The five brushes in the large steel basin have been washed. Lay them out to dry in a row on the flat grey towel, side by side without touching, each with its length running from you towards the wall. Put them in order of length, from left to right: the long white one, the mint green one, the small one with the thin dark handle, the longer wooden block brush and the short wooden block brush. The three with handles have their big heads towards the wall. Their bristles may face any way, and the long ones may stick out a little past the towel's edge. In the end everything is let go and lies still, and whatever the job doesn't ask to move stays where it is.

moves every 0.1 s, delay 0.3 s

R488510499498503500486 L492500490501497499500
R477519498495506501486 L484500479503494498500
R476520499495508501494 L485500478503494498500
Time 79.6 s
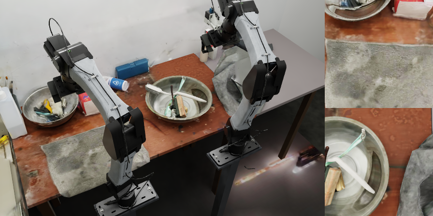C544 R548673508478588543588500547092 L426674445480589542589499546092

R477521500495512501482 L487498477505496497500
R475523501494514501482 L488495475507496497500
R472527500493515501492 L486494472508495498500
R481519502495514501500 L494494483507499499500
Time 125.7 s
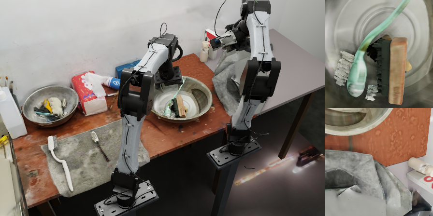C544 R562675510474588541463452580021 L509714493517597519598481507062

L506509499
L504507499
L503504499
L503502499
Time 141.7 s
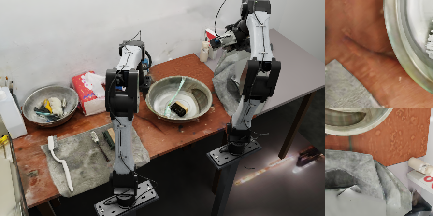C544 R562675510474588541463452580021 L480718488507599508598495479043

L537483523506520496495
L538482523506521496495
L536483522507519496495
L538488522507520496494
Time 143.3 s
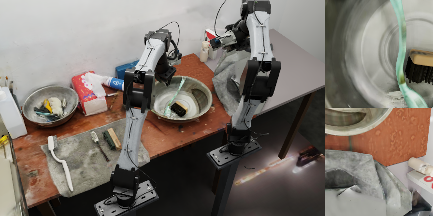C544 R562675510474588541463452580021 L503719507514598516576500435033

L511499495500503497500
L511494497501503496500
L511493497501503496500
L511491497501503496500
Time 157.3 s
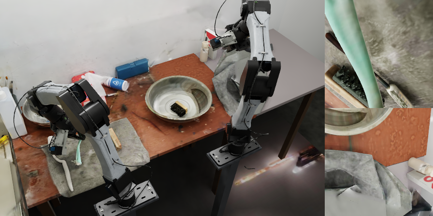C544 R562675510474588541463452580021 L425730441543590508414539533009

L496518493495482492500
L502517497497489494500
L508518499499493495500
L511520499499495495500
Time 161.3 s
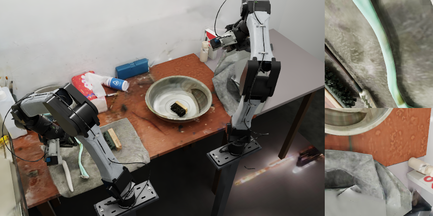C544 R562675510474588541463452580021 L419732439547587516412544519021

L525489514508516508500
L528490516509518509500
L524491513507515507500
L526489514507516507500
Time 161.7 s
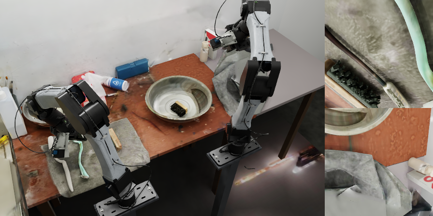C544 R562675510474588541463452580021 L426731442544589515413537534021

L529490516508518508500
L524491512507515507500
L525490512507516507506
L528490515508518508506
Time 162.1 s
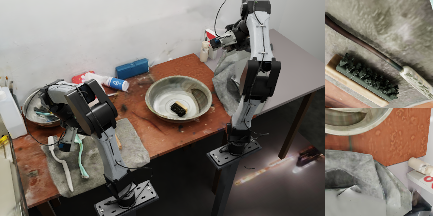C544 R562675510474588541463452580021 L436729449540591514420528553021

L523492512506515507500
L524491512506516508500
L526492513507518509500
L521493510506515508500
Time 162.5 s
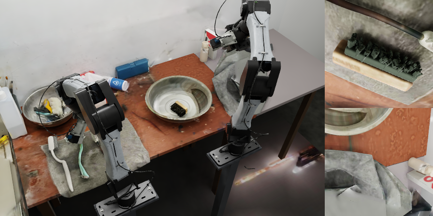C544 R562675510474588541463452580021 L444727453538591513428521566027

L522492510506516509508
L525491513506518510508
L520492511505515508500
L519490514507516509505
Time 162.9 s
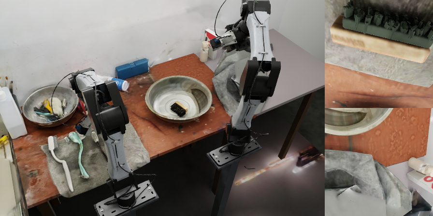C544 R562675510474588541463452580021 L453725458535593512440512579031

L521487520509518511505
L517486518509515509500
L518484521509516509500
L521485523509519510500
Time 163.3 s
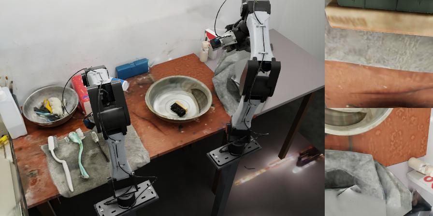C544 R562675510474588541463452580021 L463725461533594508455508589038

L517486521508516509500
L518490520507517509508
L521493522506519510508
L517494518505516509500
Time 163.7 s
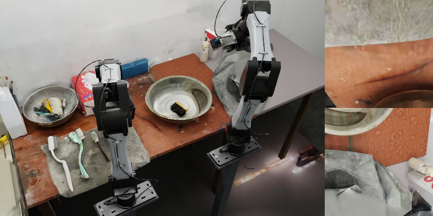C544 R562675510474588541463452580021 L470721466530595510470499595038

L519493519505517509505
L522492522505519510505
L518493519505516508500
L520493519505517508500
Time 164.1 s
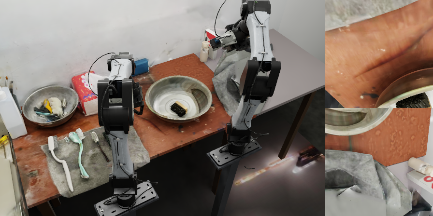C544 R562675510474588541463452580021 L478719471526596510487493599047

L522491521505519510500
L518493519505516508500
L521493519505518508508
L523492521504520509508
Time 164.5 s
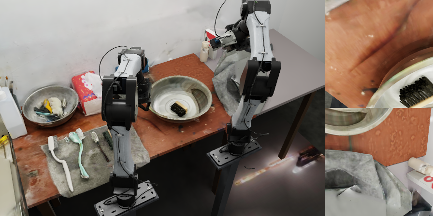C544 R562675510474588541463452580021 L486718476522597509505490599050

L519493519505517508500
L522494520505518508505
L523492522505520509500
L519493520505517508500
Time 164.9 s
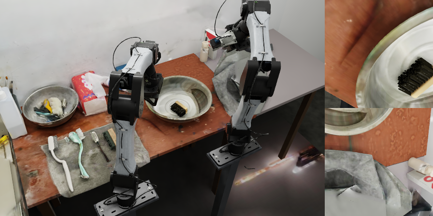C544 R562675510474588541463452580021 L496715482519598507527488596058

L522495519505519508500
L524493522504521509500
L519494520505517508500
L522502520505518508508
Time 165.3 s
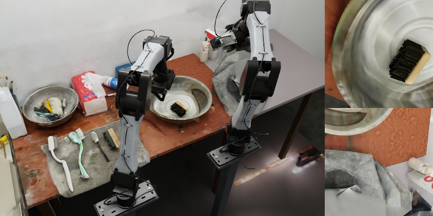C544 R562675510474588541463452580021 L503714486515599506542488590062

L520504518504518508508
L520505519504517507500
L514512513503514506500
L507515511503510505500
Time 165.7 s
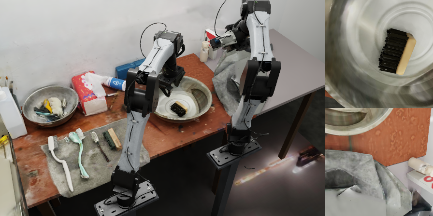C544 R562675510474588541463452580021 L512713492511599506559489580069

L503515508503507505500
L502516507503505505500
L502518503501505505500
L501516501500504505500
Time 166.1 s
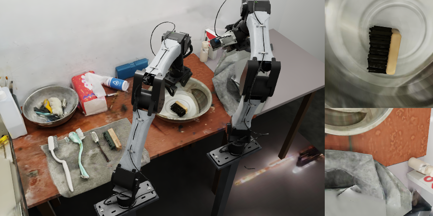C544 R562675510474588541463452580021 L516716495510599506567489573069

L501514502500504504500
L501514502500504504500
L501516502500504505500
L501516501500503505500
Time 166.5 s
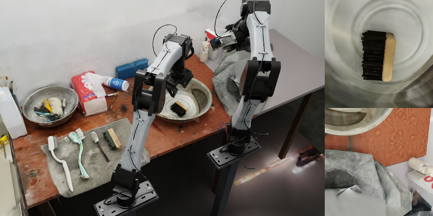C544 R562675510474588541463452580021 L517719495509599507569489571069

L500514501500503504500
L499511501500502504500
L499509501500502504500
L499508501500502504500
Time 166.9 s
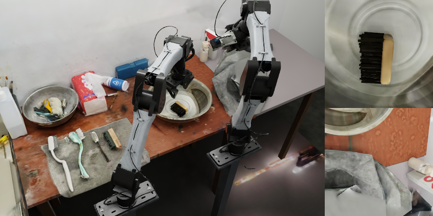C544 R562675510474588541463452580021 L517721495508599507571489570069

L499508501500502504500
L499507501500502503500
L500505501
L499502500
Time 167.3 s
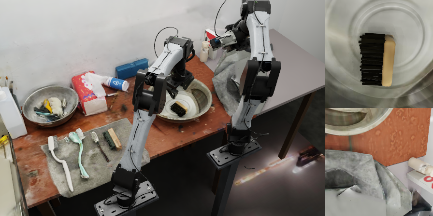C544 R562675510474588541463452580021 L517722495507600506571491569069

hold
hold
hold
hold
